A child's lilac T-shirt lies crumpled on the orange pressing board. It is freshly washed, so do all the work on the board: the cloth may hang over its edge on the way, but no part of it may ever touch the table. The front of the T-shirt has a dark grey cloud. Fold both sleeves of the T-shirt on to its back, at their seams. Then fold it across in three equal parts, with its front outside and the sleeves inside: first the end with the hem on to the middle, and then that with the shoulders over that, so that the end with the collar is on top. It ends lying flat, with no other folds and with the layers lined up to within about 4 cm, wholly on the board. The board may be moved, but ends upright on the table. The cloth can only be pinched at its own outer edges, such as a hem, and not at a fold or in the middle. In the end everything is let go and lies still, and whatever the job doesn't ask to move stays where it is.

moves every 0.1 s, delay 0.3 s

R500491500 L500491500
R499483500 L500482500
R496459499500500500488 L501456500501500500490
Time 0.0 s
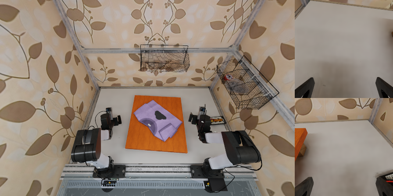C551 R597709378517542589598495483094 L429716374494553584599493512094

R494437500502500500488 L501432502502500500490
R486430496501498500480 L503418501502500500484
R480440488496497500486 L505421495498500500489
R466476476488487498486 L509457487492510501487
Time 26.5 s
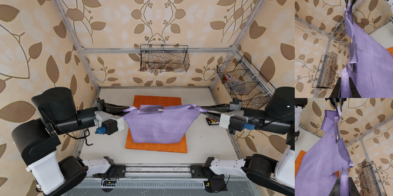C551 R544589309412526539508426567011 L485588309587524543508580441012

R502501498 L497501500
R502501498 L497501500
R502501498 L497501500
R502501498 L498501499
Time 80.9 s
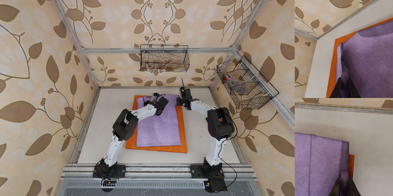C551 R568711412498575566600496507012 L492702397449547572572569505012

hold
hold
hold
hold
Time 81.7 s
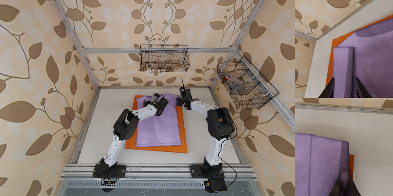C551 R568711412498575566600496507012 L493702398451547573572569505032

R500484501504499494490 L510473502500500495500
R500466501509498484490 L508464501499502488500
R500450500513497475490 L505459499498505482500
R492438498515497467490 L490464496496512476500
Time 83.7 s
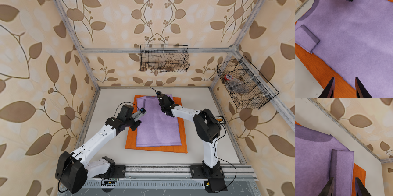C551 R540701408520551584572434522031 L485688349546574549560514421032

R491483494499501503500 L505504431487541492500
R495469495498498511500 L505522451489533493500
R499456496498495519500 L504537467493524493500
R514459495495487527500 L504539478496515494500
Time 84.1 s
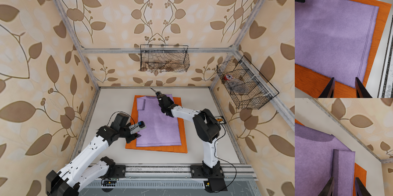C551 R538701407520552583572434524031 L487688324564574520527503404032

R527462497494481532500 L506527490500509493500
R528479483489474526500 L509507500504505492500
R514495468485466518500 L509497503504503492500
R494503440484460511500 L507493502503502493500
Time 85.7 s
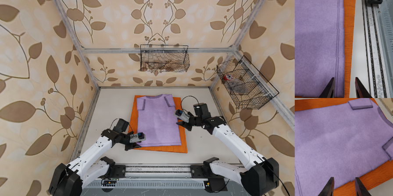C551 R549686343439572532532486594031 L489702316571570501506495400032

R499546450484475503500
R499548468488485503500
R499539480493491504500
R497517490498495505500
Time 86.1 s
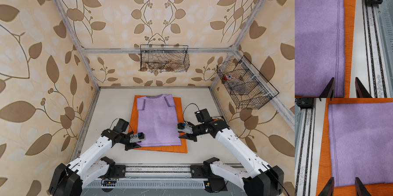C551 R548692326434575504504498600031 L489702316571570501506495400032

R497505494499497505500
R497500494498498505500
R498501492496499504500
R498501490495499503500
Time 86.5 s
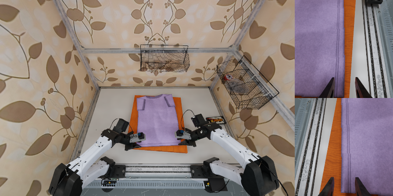C551 R549703321434575494495503600031 L489702316571570501506495400032

R499502489495499503500
R499502490495499502500
R500501492496500502500
R500500495497500501500
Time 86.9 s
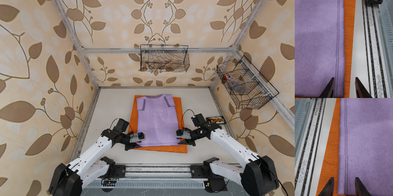C551 R548703322433574494494502600031 L489702316571570501506495400032

R501500497
R501500498
hold
hold
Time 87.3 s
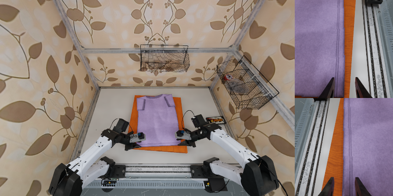C551 R548704319432572491493506600031 L489702316571570501506495400032

hold
hold
R501506502501501499500 L501507503501501501500
R502511504501502499500 L502513505501503501500
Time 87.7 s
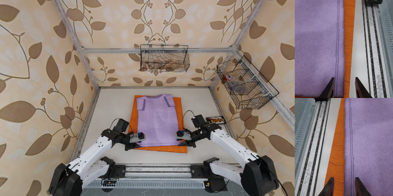C551 R548704319432572491494507600031 L489702316571570501506495400032

R502518504 L502519505501503501500
R501520506502502499500 L501523503502502500500
R500516506503502500500 L500518501
R499511507503501500500 L501512501503501499500
R499505508503501500493 L502506503503501499493
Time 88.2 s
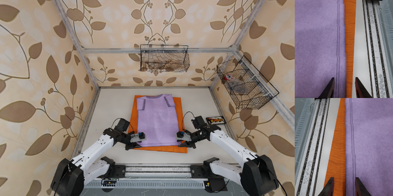C551 R549707318432573490494508600031 L489706317570571499504494400032

R499502507503501500493 L501505502502501499493
R500501506502501499495 L500505500
R500501504 L500504499
R500501504 L500504498
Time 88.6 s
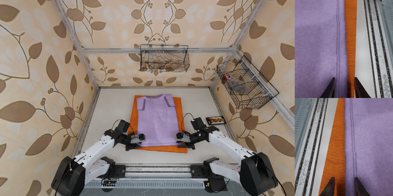C551 R549711319432572491494507600025 L489708317571571500504496400025

R500501504 L500504498
R500501504501501499489 L500503499500500500489
R501501503501501499489 L501502499500500500489
R501501502500501499494 L501501500500500500494
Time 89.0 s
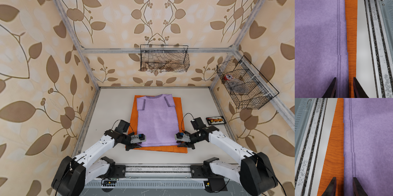C551 R548710319432572492495506600024 L489709317571571500504496400025

hold
hold
hold
R500500500500500500485 L500500499499500500486
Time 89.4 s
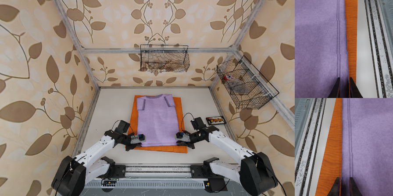C551 R548711320432573493495506600014 L489710317571571500503497400014

R500500500500500500485 L500500499499500500486
R500500500500500500489 L500500499500500500489
R500500500500500500489 L500500499500500500489
R500500500500500500489 L500500500500500500489
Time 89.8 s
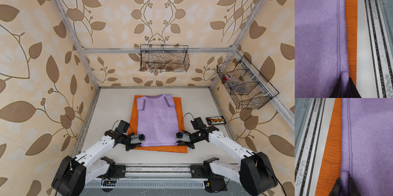C551 R549711320432573493496506600012 L489710317571571500503496400012

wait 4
R500499495 L500499495
R500499490 L500499491
R500496476 L500495479
R500493464 L499492470
R500480462500499500490 L498480471
R501470468 L497470476498498501490
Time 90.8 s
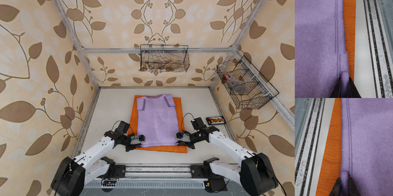C551 R549711319432573494496505600011 L489710316571570500503497400012

R501457491498501498490 L497457499499497502490
R501444512500501498490 L498444518501497501490
R500437527502500498490 L498438531502497500490
R502440530501499498490 L496441534501498501490
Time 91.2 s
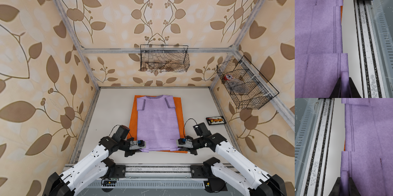C551 R549704310431572496495501600011 L490702307572569501501500400012

R503444532501498498490 L497444532501501500490
R504446532502497498490 L498444533
R503456540500496499490 L498455540499503498490
R503467547497496499490 L499465548496503498490
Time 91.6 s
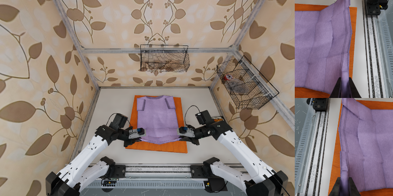C551 R547682323432574499498499600011 L489681321571570508508503400012

R502481554492496500490 L499480554493503498490
R500487556490496501490 L500486557491503498490
R499494555488496502490 L499495557488503497490
R498500553485496503490 L500501556485503496490
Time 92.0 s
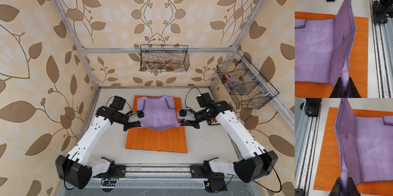C551 R548671339434575499498499600011 L489670337571570508509502400012

R498513548487496504490 L500514552481502496490
R498523544489496505490 L500525548479502496490
R498532539492497505490 L500533543479502496490
R498534542495497505490 L500536541480501495490
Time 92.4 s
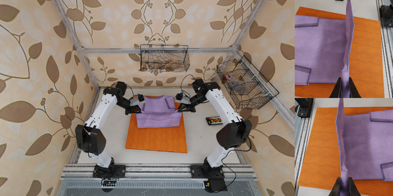C551 R548672362436576491497510599011 L488671361572570500510490401012

R498539536494497505490 L500541533482501495490
R498544532492498505490 L500544526484500495490
R498537517492498505490 L500535512487500496490
R497526507493498504490 L500525505491500496490
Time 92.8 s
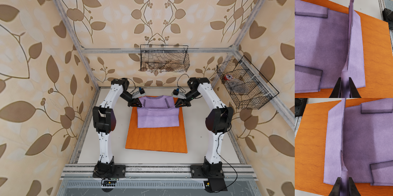C551 R548685379435574483496518598011 L488685379573568487509472404012

R497508499496498504521 L500508500495500497521
R498501499499498503521 L500499499497500497521
R499501498499498502517 L500498499497500497517
R499501498 L500498498497500497500
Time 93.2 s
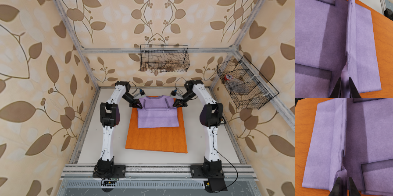C551 R547698385434571477495526596013 L487698385573565480509461408013

R499501498 L499499498496500497500
R499501498 L499499498496500497500
R499500497497499502500 L499500498497500498500
R499499496497500501500 L499500498
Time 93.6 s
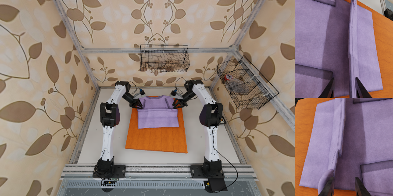C551 R547698386434571477494525597031 L488698385574564480508461408031

R499494496499500501500 L500496500
R500490495500500501500 L500493502501500499500
R500489501502500501500 L500493506503500499500
R499489506503500501500 L499495508504500499500
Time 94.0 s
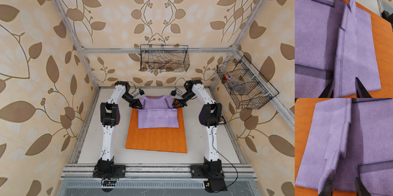C551 R547699387433571477493524597031 L487698385575563478508459409031

R499477511508501502500 L498485513509500499500
R499470511510501502500 L498476516513500499500
R498467513510504501500 L499469521516497501500
R497464518512508501500 L501468524515493502500
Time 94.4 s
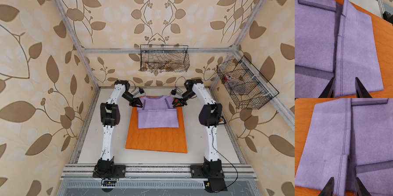C551 R547697389433571481492518598031 L488695388576563482507464407031

R492476537514512501500 L503481541518489504500
R487486558518516501500 L506489558523485506500
R484493577524519502500 L508496571527483508500
R482506587525520501500 L508503577528482509500
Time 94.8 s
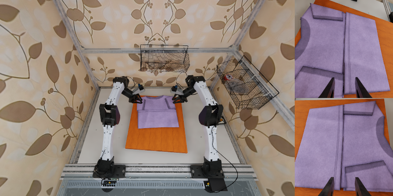C551 R546690395431572491496509600031 L487689395577564493510477403031

R484531573514518498500 L508519565522483510500
R486546557505517496500 L508535552515485510500
R491540538501512496500 L505541535509488508500
R495527527501509497500 L502533526508491505500
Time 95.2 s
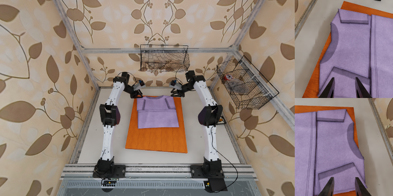C551 R543690414430570515513492599031 L488689412572568517525499403031

R496508520504506498500 L501516521508494503500
R496497517506504499500 L502501519509496502500
R496493515507503499500 L502492517509497502500
R496493514507502499500 L502493514508497502500
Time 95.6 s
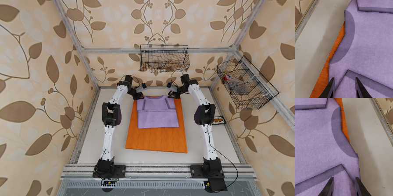C551 R542704419434573515520499598031 L488703416566572521531499405031

R496496512506502499500 L502494513507497502500
R496497512506502499500 L502494512507497502500
R496498510505502499500 L502494509505497501500
R496498507504501499500 L502495505504498501500
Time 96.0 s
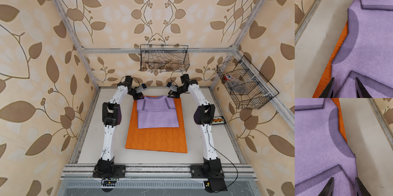C551 R542704420434573516522498598031 L488703418566571524532502405031

R498499504 L502495502
L501494500
L500491500
L500491500
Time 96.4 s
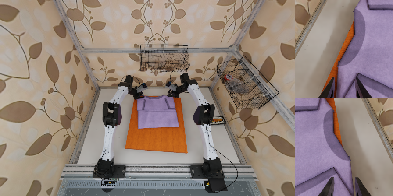C551 R541703423435573520523493597031 L488704420564571528534506406031

L499491499
L500492499
L500495499
hold
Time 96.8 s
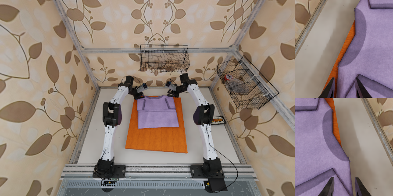C551 R540703423435573521523493597031 L489704420564571529535507406031

L500502499
L500503499
L500503499
L500503499
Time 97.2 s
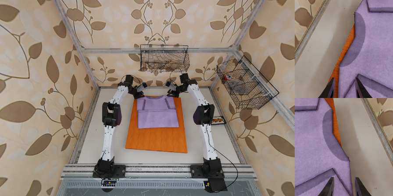C551 R540703423435573521523493597031 L489702420564571530535509407031

L500503500
L500502500
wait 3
R495502504502499502500 L500504503499501499500
R491503508504499504500 L500506506
R489505512505498506500 L500508509
R486507512505498507500 L501515509497502499500
R488510509503498506500 L501526505495502500500
R490513506502499505500 L500532501495502500500
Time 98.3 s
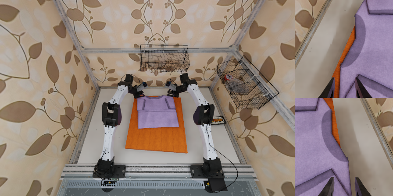C551 R540703424434572523523491597031 L489699422564570532535511407031

R492517504500499504500 L499534498495501500500
R493520502498499503500 L499533499496501500500
R493509503 L499527502
R494506502 L499521503
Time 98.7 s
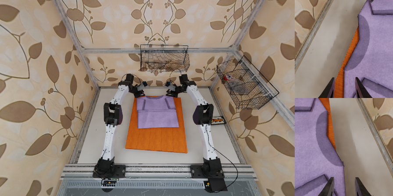C551 R539708426432570523523490597031 L489703423564571529534508406031

R494501502501499502489 L499520503499501499489
R495500502501499502489 L499520502499501499489
R495500502501499502494 L499518502499501499494
R495500502 L499518501
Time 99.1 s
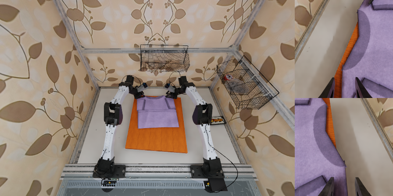C551 R538711427432569522523491597027 L489705423564571529534508406027

R495499502 L499515501
R496498501 L499515501
R497498500500499501493 L498512501498500500493
R497498500500499501493 L498508500499500500493
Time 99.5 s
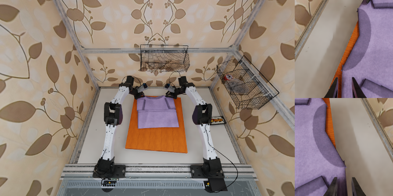C551 R538711427431569522522491597021 L490707423565570529533508406021

R498499499 L498502500
R499501497
R499502497
R500502497
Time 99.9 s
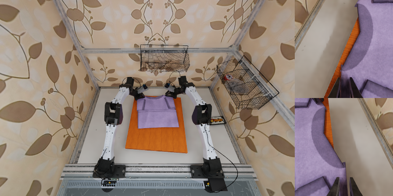C551 R537710428430567523522490597015 L489710423566570528533506406014

R500501497499500499485 L499499500500500501486
R500501498499500499485 L499499500500500501486
R500501498499500499488 L500500499499500501489
R500501499500500499489 L500500499499499501489
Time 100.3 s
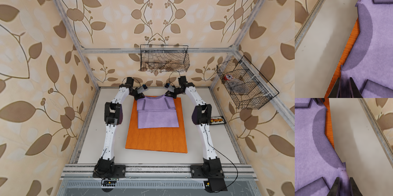C551 R537710427430568522522490597012 L489710423566570528533507406012

R500500500500500500489 L500499499499499501489
hold
hold
hold
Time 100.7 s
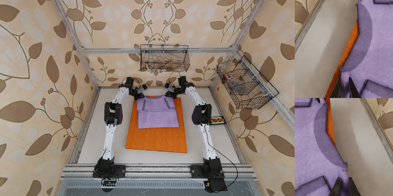C551 R537711427430568522522492597012 L489710423566570528533507406012

hold
hold
hold
hold
R501491501502499501490 L500492501501500499490
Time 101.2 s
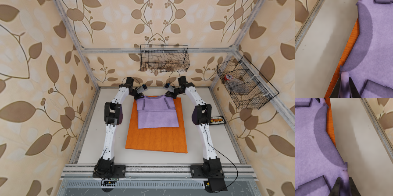C551 R537711427430568522522492597012 L489710423565570528533507406012

R501483501504498502490 L500483501502501498490
R501461500509495506490 L500462500506502494490
R501440499515492509490 L502441500509503491490
R503418495521490511490 L503421495513505488490
R504398492526489513490 L504400492516507485490
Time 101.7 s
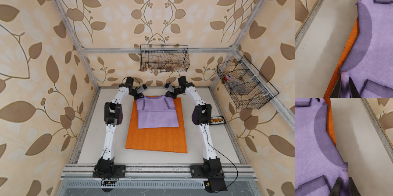C551 R537711427430568521521492597011 L489709423565571527533506406012

R505397485529490512490 L505397485518508486490
R507407481531491511490 L505405478517508487490
R506430479519493507490 L505427473514508490490
R506443484508495505490 L504446474512508492490
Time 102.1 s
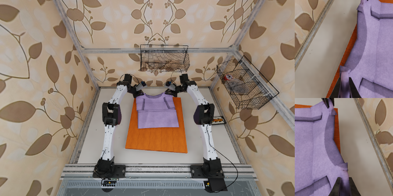C551 R535696424422559522513481597011 L488696422569566530533509406012

R507450472500495503490 L505453465514509492490
R509455454494494503490 L505453453517510492490
R511466435498494502490 L506451439521512492490
R512464425506494503490 L509444435527513492490
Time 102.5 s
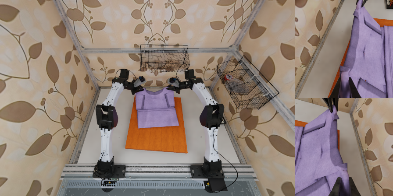C551 R535676418417550525509468594011 L489678414574559532529515406012

R512465422516493504490 L511452434529513493490
R510465431524493504490 L513465433528514494490
R508483438526493504490 L513485435527514496490
R507500441526493503490 L512498437526513497490
